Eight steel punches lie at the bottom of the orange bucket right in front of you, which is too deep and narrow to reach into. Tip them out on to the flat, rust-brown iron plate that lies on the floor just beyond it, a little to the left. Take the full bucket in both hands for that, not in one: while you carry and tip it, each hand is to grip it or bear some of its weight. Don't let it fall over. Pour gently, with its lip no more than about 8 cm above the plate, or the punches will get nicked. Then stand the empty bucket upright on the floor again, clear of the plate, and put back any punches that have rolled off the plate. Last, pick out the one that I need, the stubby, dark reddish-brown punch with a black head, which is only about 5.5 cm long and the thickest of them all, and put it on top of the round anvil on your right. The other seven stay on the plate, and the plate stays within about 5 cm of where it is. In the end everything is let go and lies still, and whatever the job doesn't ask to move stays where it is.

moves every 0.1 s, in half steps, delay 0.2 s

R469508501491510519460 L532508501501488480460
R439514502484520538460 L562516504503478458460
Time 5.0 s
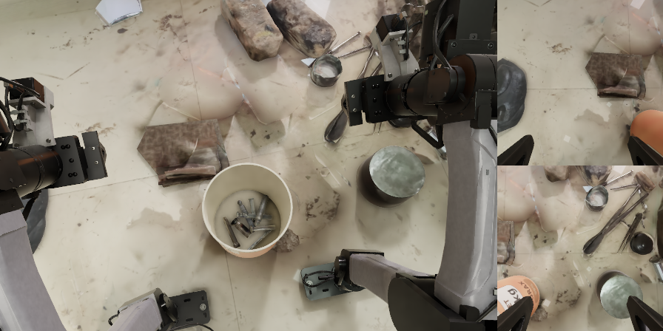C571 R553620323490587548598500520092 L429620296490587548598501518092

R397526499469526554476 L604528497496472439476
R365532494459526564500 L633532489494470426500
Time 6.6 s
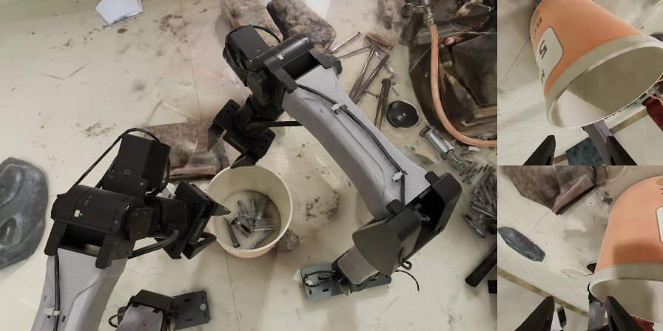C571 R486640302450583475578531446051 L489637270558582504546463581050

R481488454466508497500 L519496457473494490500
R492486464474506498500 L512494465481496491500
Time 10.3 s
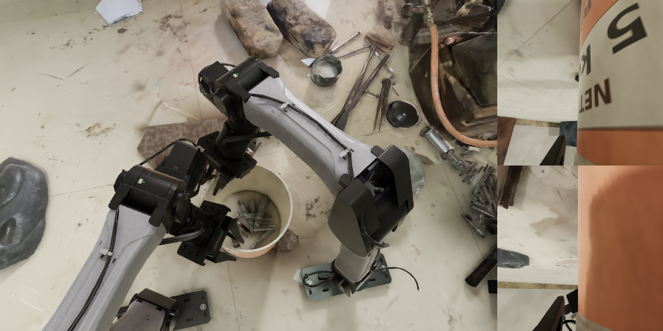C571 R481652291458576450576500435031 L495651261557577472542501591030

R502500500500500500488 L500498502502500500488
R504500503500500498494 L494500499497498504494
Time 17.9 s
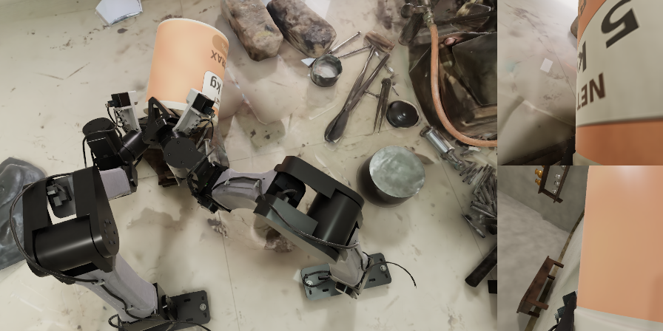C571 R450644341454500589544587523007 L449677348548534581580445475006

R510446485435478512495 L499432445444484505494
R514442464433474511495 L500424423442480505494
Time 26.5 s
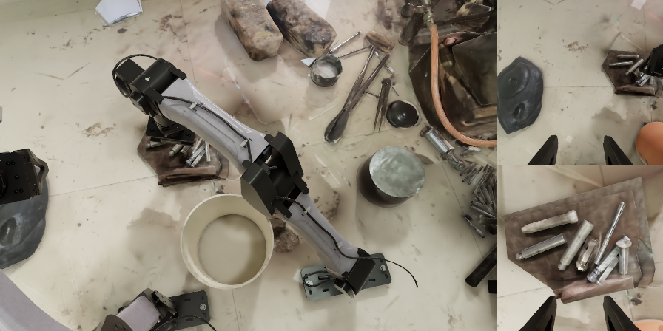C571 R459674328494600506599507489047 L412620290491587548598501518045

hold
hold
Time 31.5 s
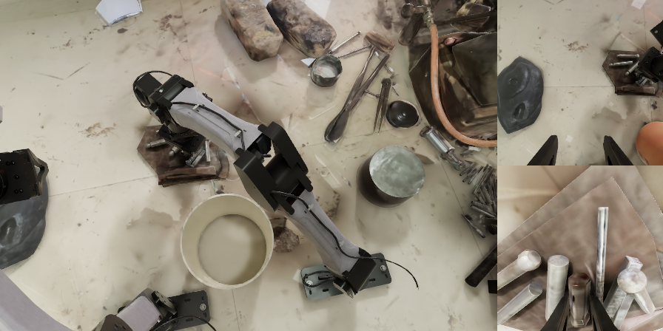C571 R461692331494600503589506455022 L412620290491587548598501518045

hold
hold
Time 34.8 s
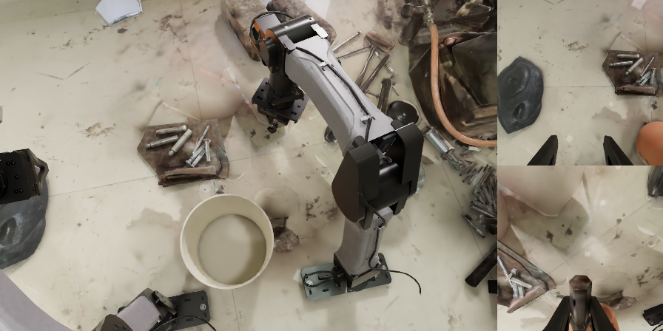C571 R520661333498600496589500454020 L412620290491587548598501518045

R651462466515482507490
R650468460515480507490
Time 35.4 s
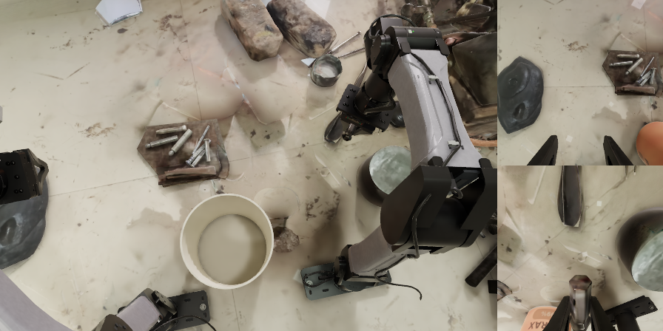C571 R560658325495600496588503453020 L412620290491587548598501518045

R614516437520488499490
R592526444519490497490
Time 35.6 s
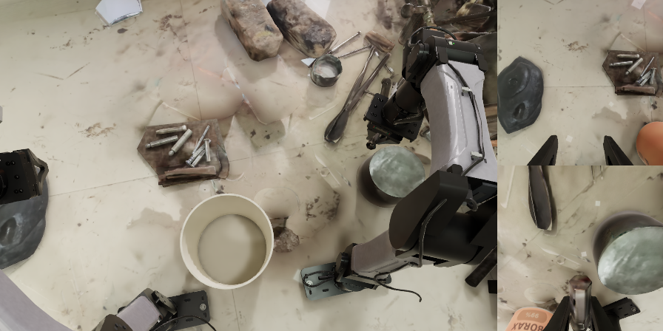C571 R573660320494600496588504453020 L412620290491587548598501518045

R553532462519488497490
R528534478517490497490
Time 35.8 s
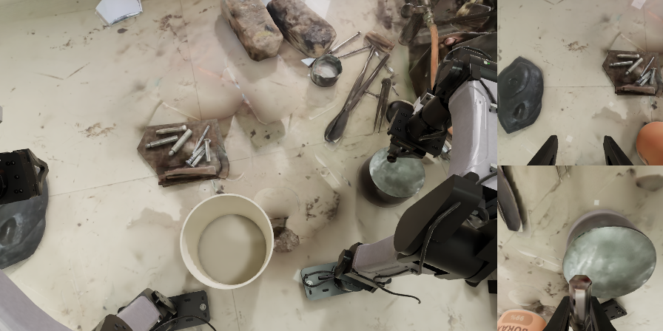C571 R583663313493600497587504451020 L412620290491587548598501518045

R511526494517490495490
R504518503519492495490
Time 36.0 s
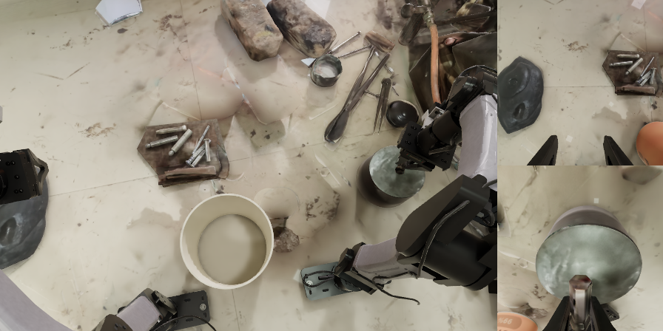C571 R587668309492600496587505451020 L412620290491587548598501518045

R503508507519494495490
R501504504517494495490
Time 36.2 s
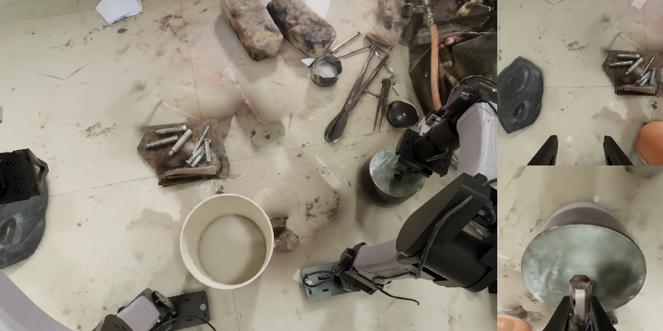C571 R587672307491599495588505453020 L412620290491587548598501518045

R501496504515496494490
R501494504513496496490
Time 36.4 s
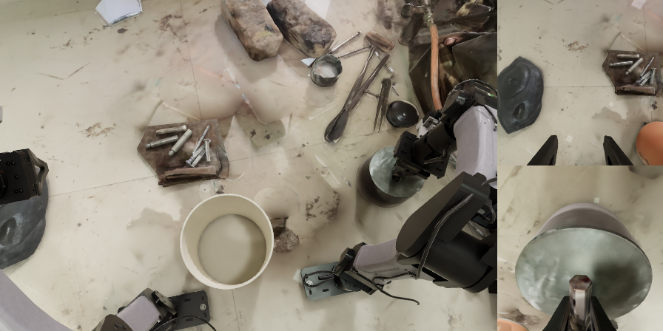C571 R587673307492600496588506453020 L412620290491587548598501518045

R499494504512496498490
R499494504512496498490
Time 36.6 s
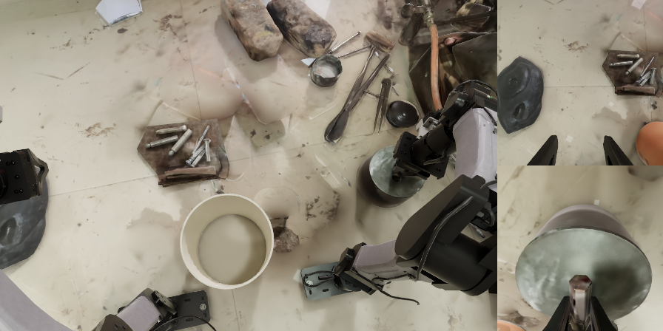C571 R587673307492600497588506454020 L412620290491587548598501518045

R500494502512496498490
R500494502512496498490
R500494502511498498490
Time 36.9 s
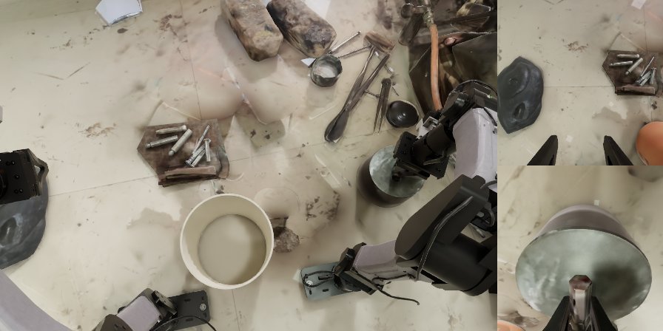C571 R587673308492600498589506454020 L412620290491587548598501518045

R500494502506498499490
R500492502
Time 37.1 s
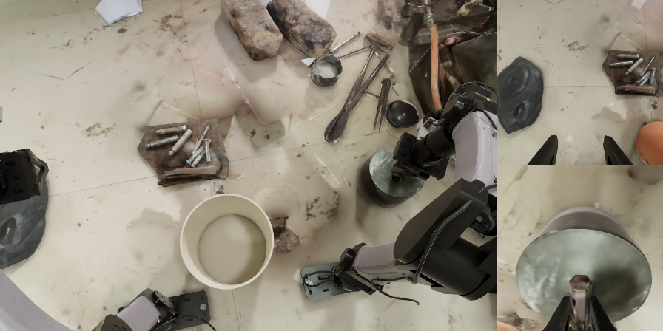C571 R587674308493600500589506455020 L412620290491587548598501518045

R500492502
R500492500
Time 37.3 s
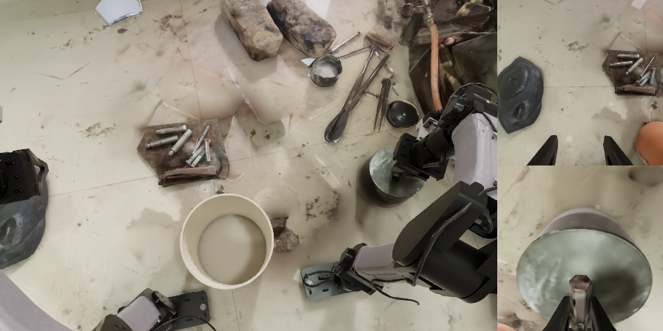C571 R587674308493600501589507455020 L412620290491587548598501518045

R502494500
R502494500
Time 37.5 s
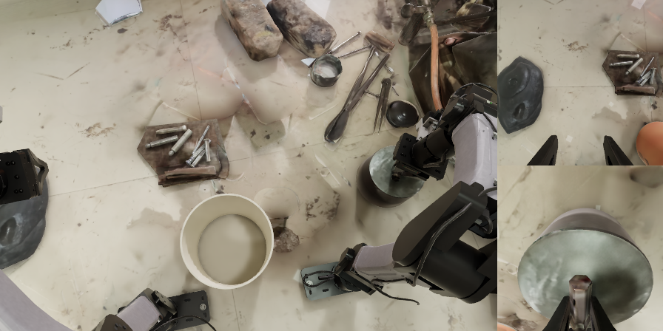C571 R587673308493600502589507456020 L412620290491587548598501518045

hold
hold
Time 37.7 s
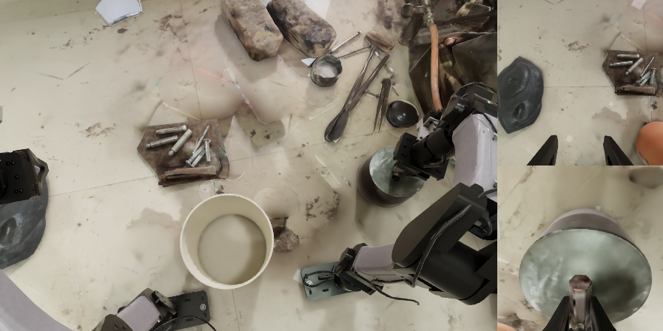C571 R587673308493600502589507456020 L412620290491587548598501518045

hold
R500498500500500500520
R500498500500500500520
R500498500500500500517
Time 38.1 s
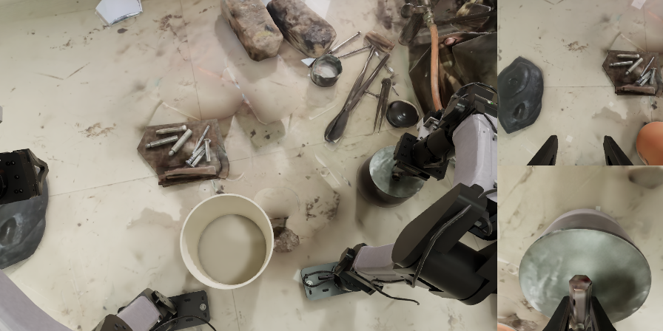C571 R587673308493600502589507456021 L412620290491587548598501518045

hold
hold
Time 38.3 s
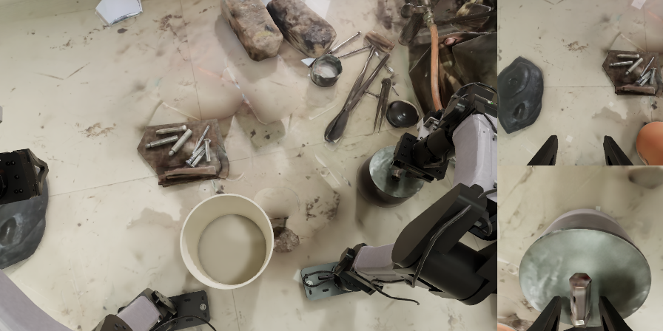C571 R587673308493600502589507456038 L412620290491587548598501518045

hold
R494476489495500503500
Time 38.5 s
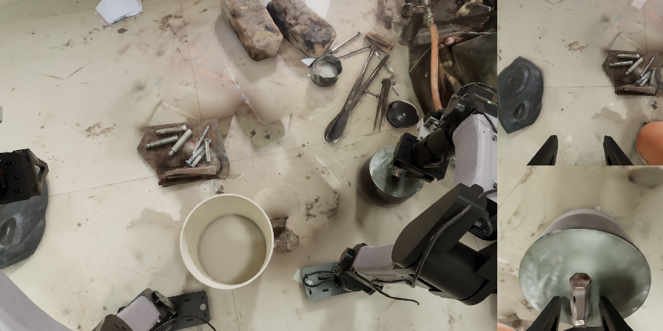C571 R587673308493600502589507456038 L412620290491587548598501518045

R490454476489500506500
R495426481491500505500
R498412486496500501500
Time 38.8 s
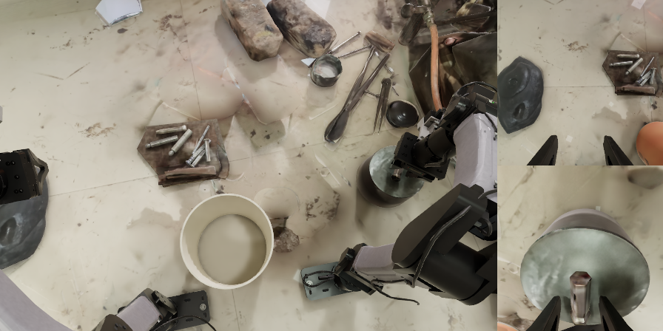C571 R588671308493600502589507456038 L412620290491587548598501518045

R499420484
R495436479493500505500
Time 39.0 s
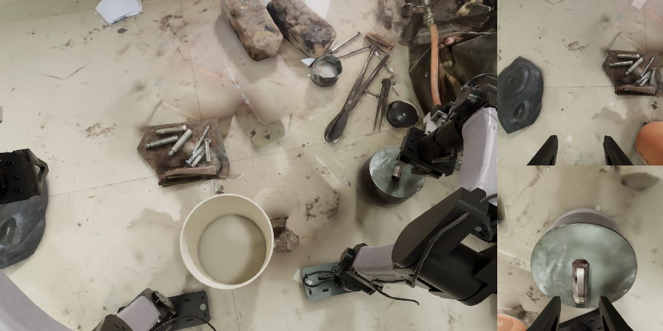C571 R588665308493600503589507455038 L412620290491587548598501518045

R495448479491500505500
R496452485493500503500
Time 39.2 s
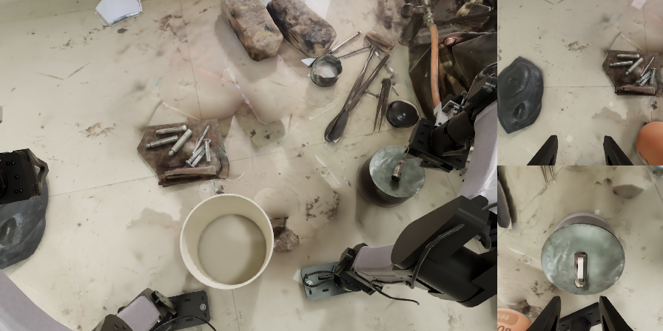C571 R589657309495600505589507455038 L412620290491587548598501518045

R498464489
R497476491495498503500
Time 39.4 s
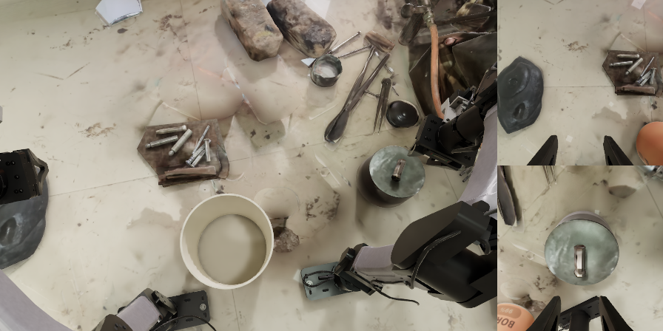C571 R590652308495600506589507455038 L412620290491587548598501518045

R498494489493498503500
R497506491493500505500
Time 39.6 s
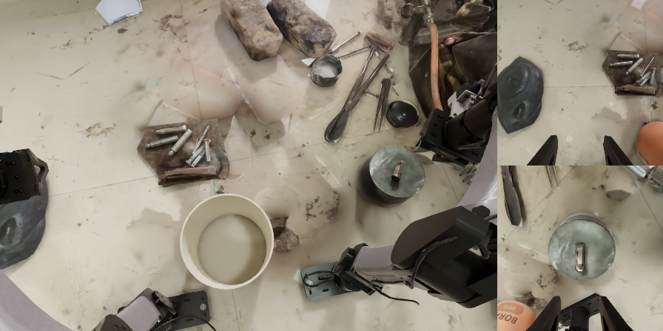C571 R590648309496600507589507455038 L412620290491587548598501518045

R497510493493500505500
R499510496493500503500
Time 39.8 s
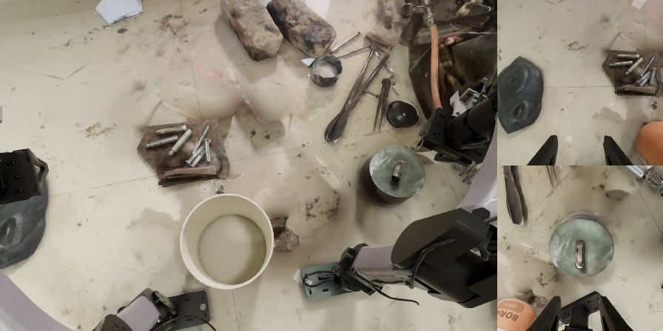C571 R590647308496600507589507455038 L412620290491587548598501518045

R498510498493500503500
R498510498493500503500
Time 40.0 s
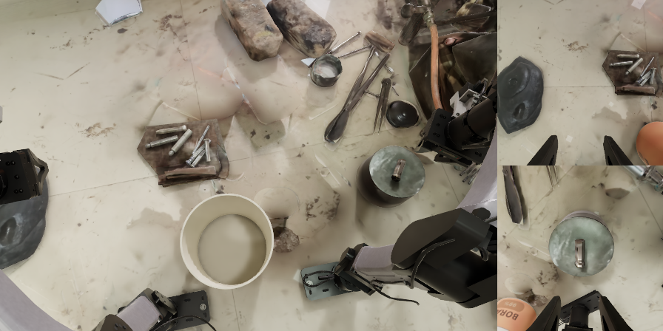C571 R590647308496600506589507455038 L412620290491587548598501518045

R498510498495500503500
R500510500
